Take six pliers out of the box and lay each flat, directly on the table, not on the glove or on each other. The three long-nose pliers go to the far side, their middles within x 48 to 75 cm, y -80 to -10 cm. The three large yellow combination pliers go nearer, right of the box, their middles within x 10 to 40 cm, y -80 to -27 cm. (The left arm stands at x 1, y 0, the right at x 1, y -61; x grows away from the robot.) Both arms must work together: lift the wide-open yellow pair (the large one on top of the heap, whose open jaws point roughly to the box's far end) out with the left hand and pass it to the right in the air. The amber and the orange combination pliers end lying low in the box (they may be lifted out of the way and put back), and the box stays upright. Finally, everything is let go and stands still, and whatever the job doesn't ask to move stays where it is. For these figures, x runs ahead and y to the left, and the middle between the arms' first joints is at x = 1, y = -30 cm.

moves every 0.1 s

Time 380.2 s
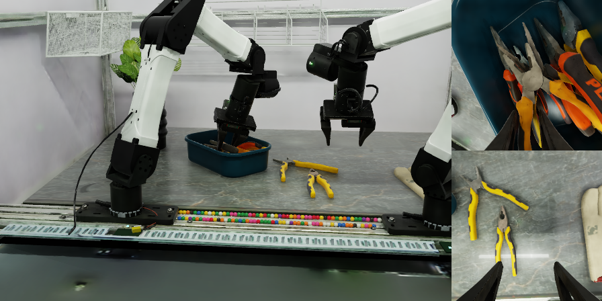C517 R567572509505591541600499490067 L498584539470593521595526520031

L497502501
L497502501
L498501500
hold
hold
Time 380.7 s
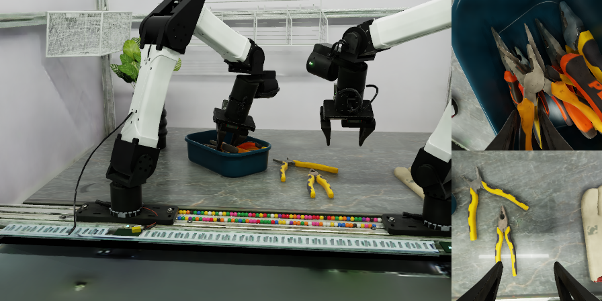C517 R567572509505591541600499490067 L497584539470593521594526520031

L499501500499500501470
L499501500499500501470
L499501498499500501483
L499501498498500501483
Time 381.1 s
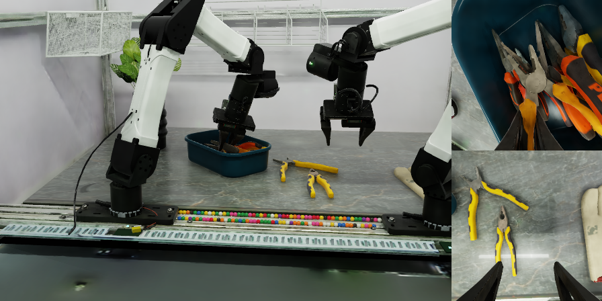C517 R567572509505591541600499490067 L497584540470593521594526520018

L499501498498500501483
L499501498
L499501498
L497495499
L495490500
L492483501
L490477503
